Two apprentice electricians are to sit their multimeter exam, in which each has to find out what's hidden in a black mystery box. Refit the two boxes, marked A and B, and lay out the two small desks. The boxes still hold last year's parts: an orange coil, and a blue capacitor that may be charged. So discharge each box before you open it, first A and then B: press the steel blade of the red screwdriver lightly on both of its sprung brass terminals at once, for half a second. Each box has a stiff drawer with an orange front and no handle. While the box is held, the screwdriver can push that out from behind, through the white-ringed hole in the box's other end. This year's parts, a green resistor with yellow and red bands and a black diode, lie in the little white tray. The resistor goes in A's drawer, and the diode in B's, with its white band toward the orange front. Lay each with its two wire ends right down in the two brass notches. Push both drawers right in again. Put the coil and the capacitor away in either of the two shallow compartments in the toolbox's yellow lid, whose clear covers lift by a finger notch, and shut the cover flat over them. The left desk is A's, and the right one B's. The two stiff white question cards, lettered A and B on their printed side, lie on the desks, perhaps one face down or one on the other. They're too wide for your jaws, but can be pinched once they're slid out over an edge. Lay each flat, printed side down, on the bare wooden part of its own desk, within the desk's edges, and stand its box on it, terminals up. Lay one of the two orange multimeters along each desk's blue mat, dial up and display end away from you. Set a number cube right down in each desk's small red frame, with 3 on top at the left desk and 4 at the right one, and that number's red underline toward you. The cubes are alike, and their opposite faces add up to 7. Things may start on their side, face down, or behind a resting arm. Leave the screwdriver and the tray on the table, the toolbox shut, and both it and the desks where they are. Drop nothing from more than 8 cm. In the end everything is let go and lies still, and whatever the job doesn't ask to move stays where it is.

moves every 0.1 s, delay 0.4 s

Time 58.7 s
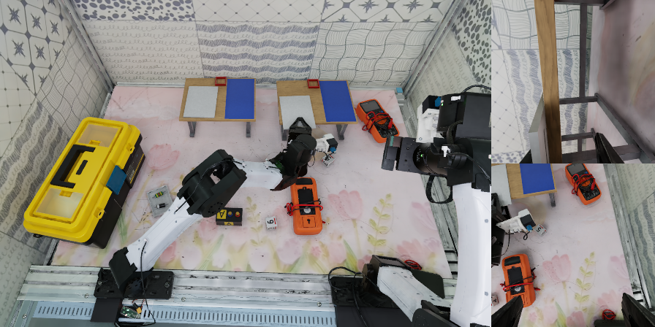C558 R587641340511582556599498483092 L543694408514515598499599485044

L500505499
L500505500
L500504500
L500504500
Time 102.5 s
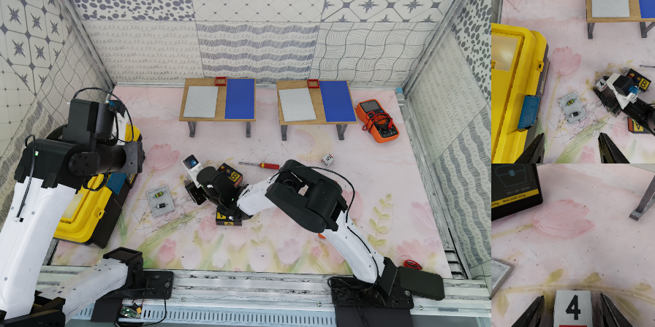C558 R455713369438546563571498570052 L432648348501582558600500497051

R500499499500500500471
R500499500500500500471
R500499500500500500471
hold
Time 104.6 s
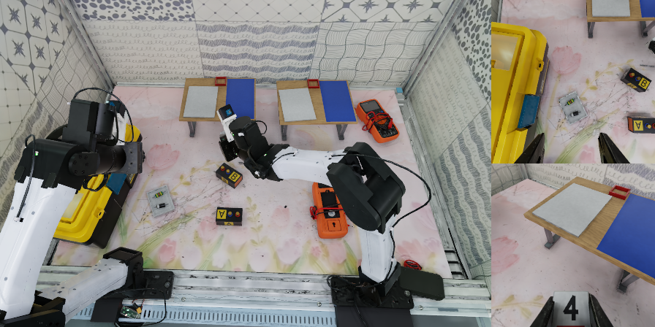C558 R490684393459550576587496550029 L432648348501582557600500497051

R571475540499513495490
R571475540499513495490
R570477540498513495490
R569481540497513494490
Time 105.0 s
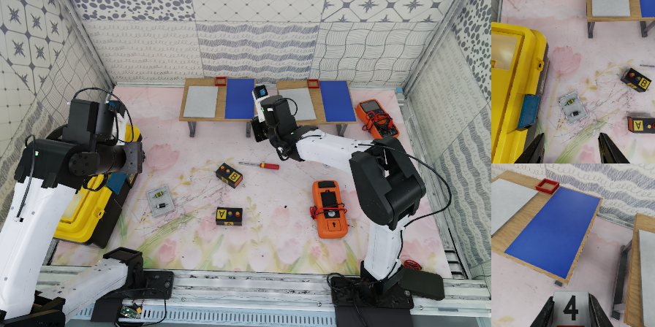C558 R516681407477555580594492533029 L432648348501582557600500497051

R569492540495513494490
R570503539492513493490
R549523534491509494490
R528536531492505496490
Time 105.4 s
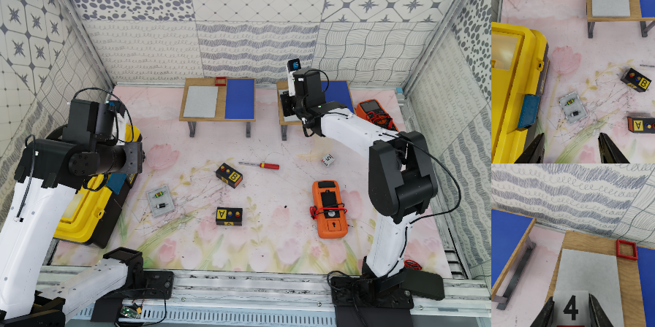C558 R540668423492552585598488516029 L432648348501582557600500497051

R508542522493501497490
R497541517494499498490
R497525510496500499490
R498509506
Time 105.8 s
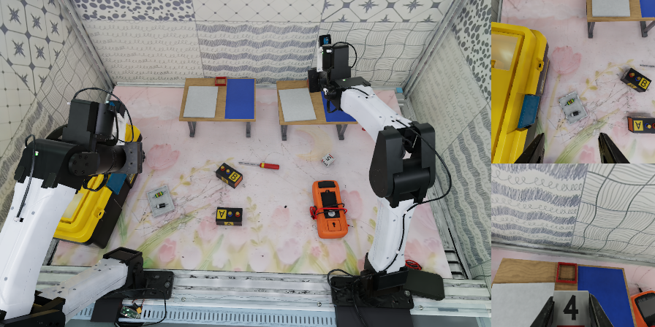C558 R560668437506554584599485503029 L432648348501582557600500497051

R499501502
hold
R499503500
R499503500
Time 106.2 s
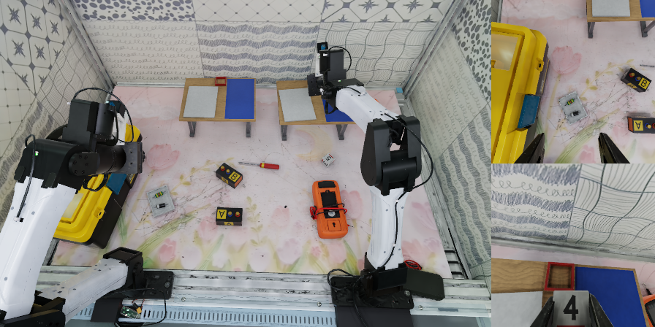C558 R560678441506558581599483504029 L432648348501582557600500497051

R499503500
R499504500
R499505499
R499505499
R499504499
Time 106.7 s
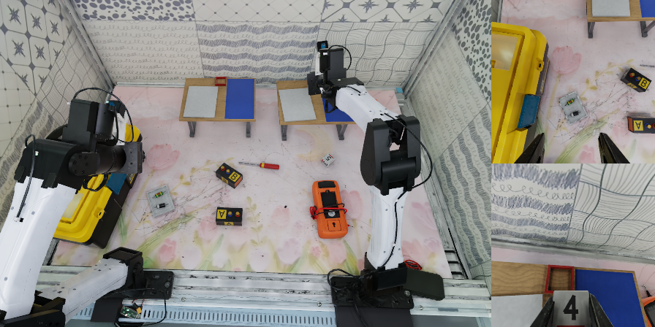C558 R560677441506558581599484504029 L432648348501582557600500497051

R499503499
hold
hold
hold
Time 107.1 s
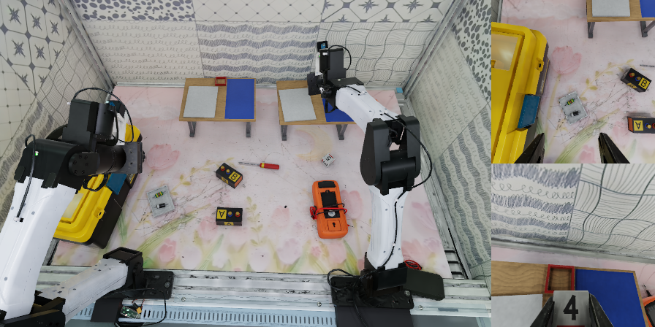C558 R560677441506558581599483504029 L432648348501582557600500497051

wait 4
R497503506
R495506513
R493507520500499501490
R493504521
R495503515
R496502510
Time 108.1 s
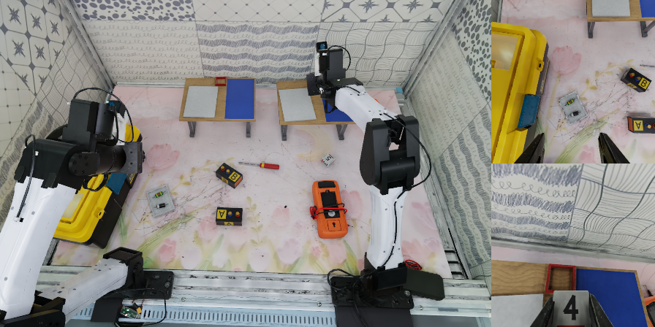C558 R559679442506559580599483505029 L432648348501582557600500497051

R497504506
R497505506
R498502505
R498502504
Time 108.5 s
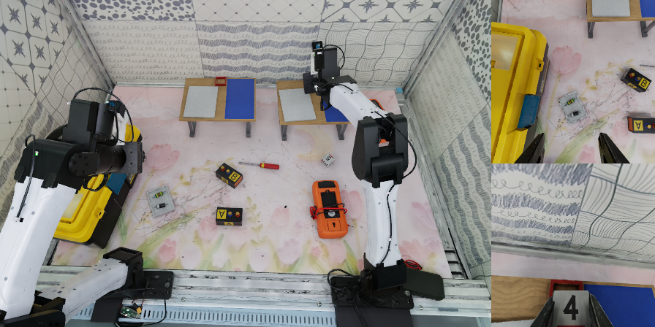C558 R558683448506560580598483505029 L432648348501582557600500497051

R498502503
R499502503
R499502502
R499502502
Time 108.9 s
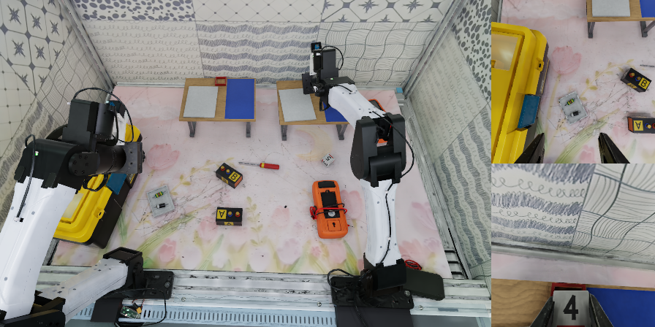C558 R558684448506559581599484505029 L432648348501582557600500497051

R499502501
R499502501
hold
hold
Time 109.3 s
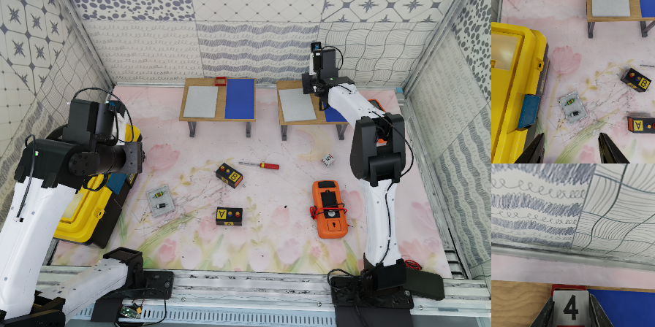C558 R558684449506558581599484505029 L432648348501582557600500497051

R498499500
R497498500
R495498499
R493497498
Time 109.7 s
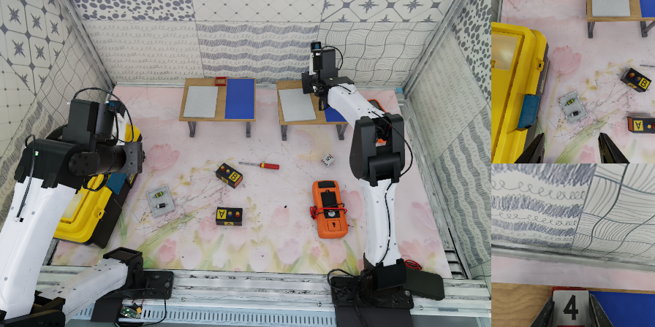C558 R558684449506558581599484505029 L432648348501582557600500497051

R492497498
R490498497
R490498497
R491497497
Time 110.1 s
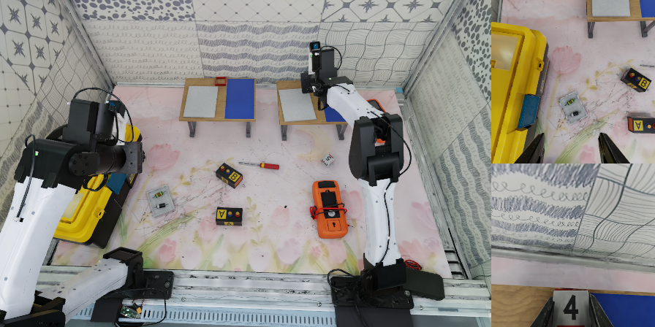C558 R557684450506558581599484504029 L432648348501582557600500497051

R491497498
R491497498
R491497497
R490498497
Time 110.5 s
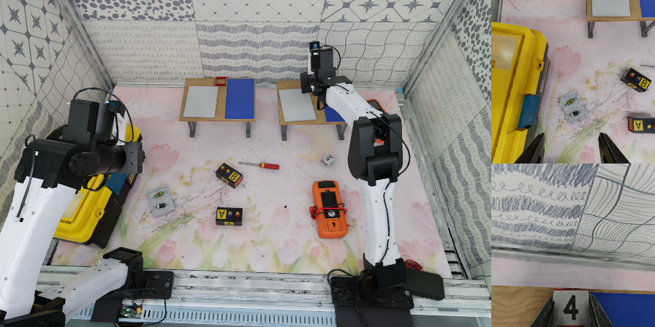C558 R557684450507558581599484503029 L432648348501582557600500497051

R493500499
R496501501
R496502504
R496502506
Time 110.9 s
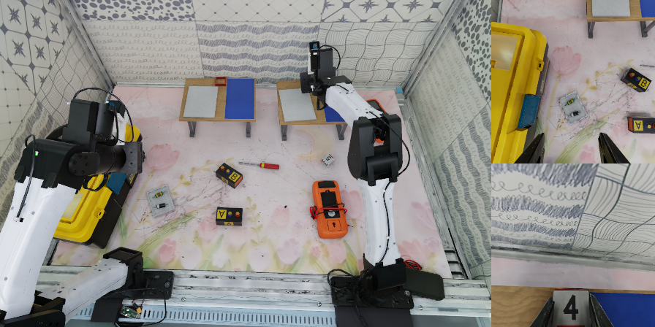C558 R557684450508558581599483503029 L432648348501582557600500497051

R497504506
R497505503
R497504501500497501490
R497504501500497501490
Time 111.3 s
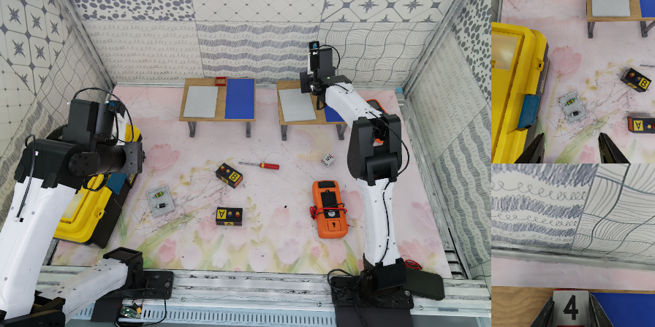C558 R557684451508559581598483502029 L432648348501582557600500497051

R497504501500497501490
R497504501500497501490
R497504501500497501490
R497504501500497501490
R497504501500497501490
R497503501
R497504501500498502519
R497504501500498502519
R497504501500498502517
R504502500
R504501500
